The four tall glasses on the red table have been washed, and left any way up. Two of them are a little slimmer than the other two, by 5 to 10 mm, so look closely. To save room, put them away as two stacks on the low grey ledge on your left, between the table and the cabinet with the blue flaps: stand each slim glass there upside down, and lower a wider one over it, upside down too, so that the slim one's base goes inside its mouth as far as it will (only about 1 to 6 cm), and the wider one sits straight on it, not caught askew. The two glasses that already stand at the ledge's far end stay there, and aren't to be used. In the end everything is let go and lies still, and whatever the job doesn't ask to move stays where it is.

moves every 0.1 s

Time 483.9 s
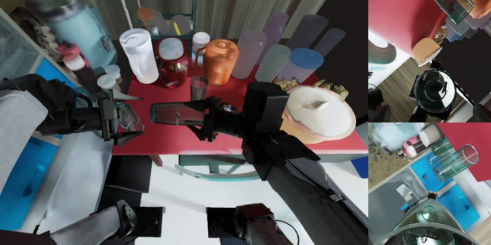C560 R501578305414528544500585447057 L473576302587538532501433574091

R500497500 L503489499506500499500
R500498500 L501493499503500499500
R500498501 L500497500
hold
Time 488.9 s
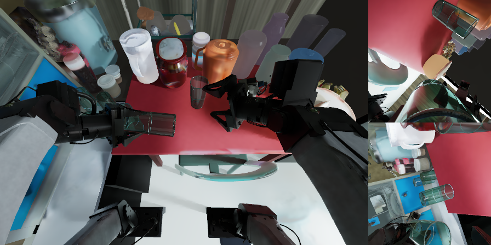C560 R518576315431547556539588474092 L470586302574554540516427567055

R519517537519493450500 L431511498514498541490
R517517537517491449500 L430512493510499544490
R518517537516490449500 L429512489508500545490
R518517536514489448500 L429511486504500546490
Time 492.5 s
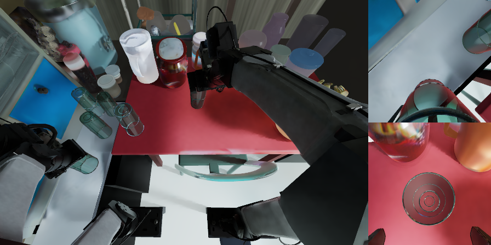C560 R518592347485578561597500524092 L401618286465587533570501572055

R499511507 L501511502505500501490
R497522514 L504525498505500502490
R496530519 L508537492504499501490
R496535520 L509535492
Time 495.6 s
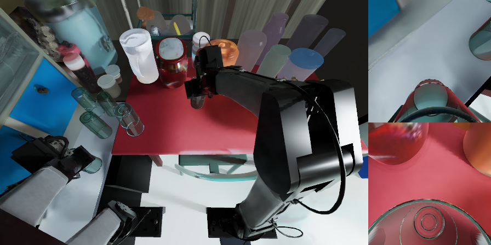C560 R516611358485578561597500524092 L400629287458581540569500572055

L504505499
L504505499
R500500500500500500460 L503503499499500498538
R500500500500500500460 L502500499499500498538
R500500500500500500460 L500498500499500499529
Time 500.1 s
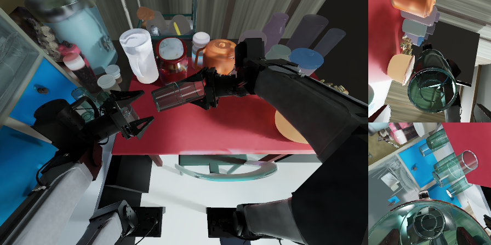C560 R500577325407533517521586453063 L476576310582505557488404526091

hold
hold
hold
hold
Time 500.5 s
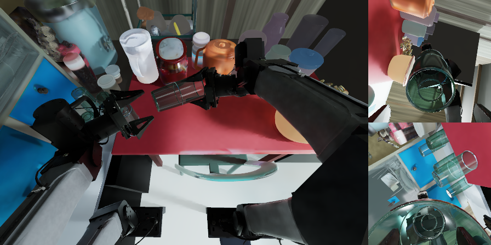C560 R500577325407533517521586453063 L476576310582506557489404525091

L501502511499497499500
L503504523497493498500
L516506527496495498500
L528506526496497498500
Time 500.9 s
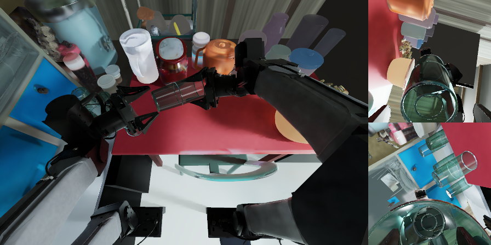C560 R501577325407533517522586453063 L481576315581505558490403524091

L532503520498500498500
L529502517498501498500
L520503512497501498500
L515503509497501498500
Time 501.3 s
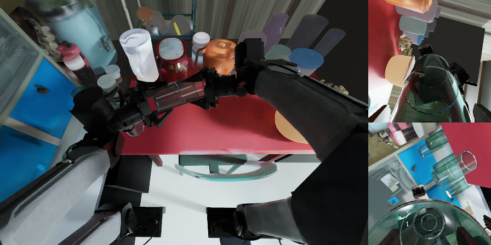C560 R501578325407533517522585453063 L490577319584505554491403523091

L507502506497500498500
L502502505497499499500
L499502504497499499500
L500502503497499499500
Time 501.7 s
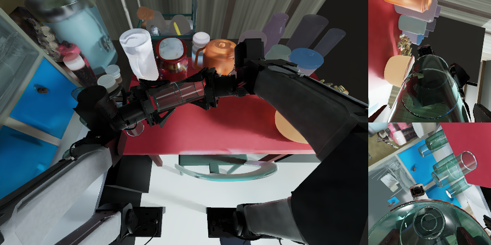C560 R501578325407533517522585453063 L492576320584505554491403523091

L500503502497499499500
L500503502
L499503502
L500503501
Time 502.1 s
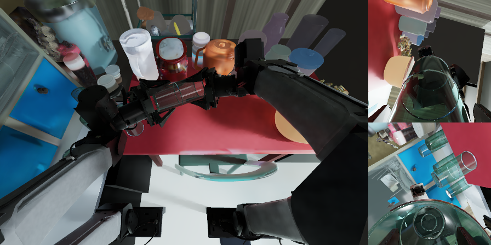C560 R501578325407533517522585453063 L492577320584505555490403524091

L500503501
hold
hold
hold
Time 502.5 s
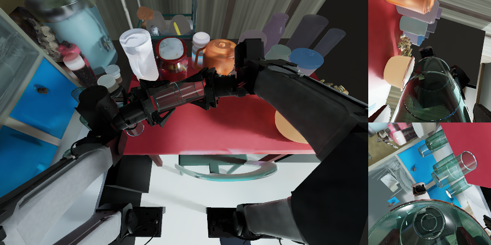C560 R501578325407533517522585453063 L492577320584506555490404526091

L500500499501500500460
L500500499501500500460
L500500499500500500460
L500500499501500500460
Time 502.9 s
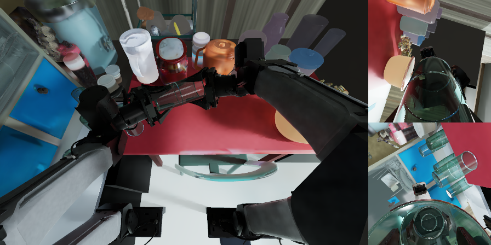C560 R501577325407533517521586453063 L492577320584506555490404526060

L500499499501500500460
L500499499501500500460
R500500500500500499531
R500500500500500499531
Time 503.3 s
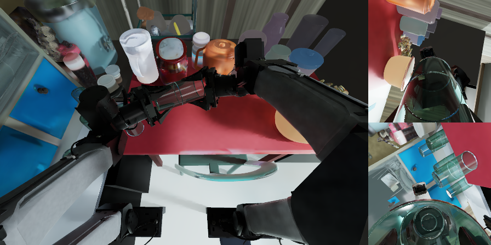C560 R501577325407533517521586453079 L492577320584506555490404526060

R501499499502499499525 L500500498501501500490
R501499499504498499500 L501500497500502500490
R505497500509497499500 L501501488501507500490
R510496501512496499500 L500500480501512500490
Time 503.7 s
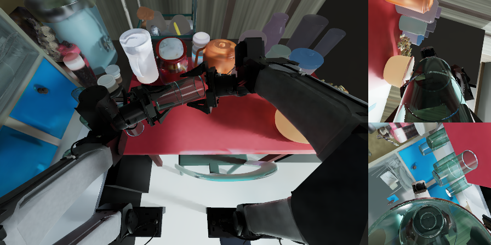C560 R501576325407532516522587456092 L493577319585505553490404525060

R521496503511497499500 L479501479505507503490
R530496506509498498500 L457501481509500506490
R532489505505500499500 L436498492508486510490
R530482504503501499500 L429495501506477513490
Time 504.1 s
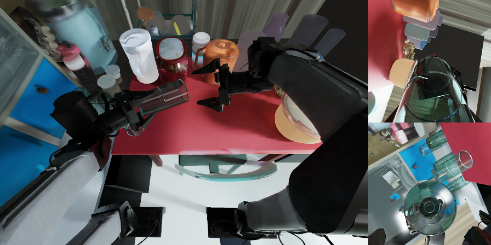C560 R509575325407533516522586454092 L480579317581508558491404527060

R521481501502501499500 L432489507505473518490
R515486501501501500500 L434480512505471524490
R508495501 L435473511504471532490
R505500502 L433473508502472537490
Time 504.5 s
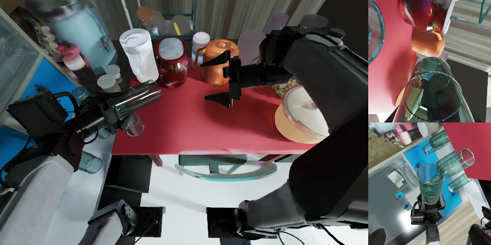C560 R514568325407533517521585452092 L457580318554530579498407537060

R503502502 L433473502498475543490
R502502501 L432474497493477546490
R502502501 L434474492489482548490
R502503501 L434475489485486549490
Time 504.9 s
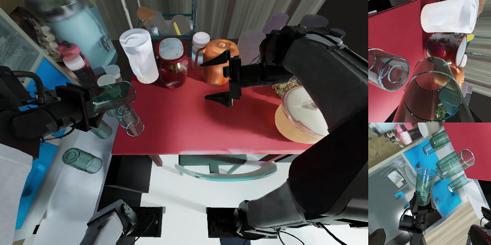C560 R514568325407533517521585453092 L440574316519557580523418553060

R502502501 L437482487479492547490
R501502500 L440486485475497546490
L447494486470504541490
L454500487467509536490
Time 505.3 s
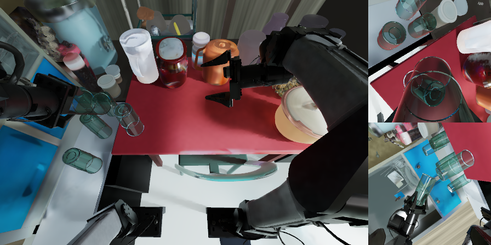C560 R515569325407533517521585453092 L425573311491581557547452574060

L462510493464515529490
L470518497463519523490
L475523507467519513490
L477526514472516506490
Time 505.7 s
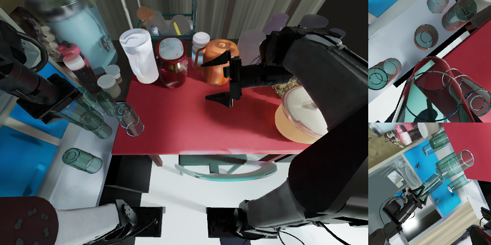C560 R515569325407533517521585453092 L417582311485596523564491576060

L477517518484510504490
L479509517493505503490
L486497508498503503490
L490493503500502503490
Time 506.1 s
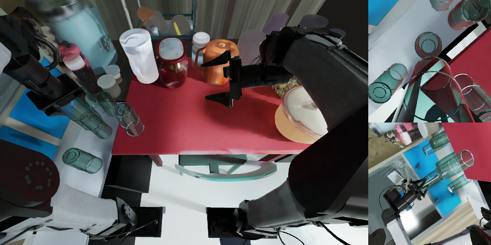C560 R515569325407533517521585453092 L413587317486598515569499573060

L493493499
L494495498
L494495498
L494495498
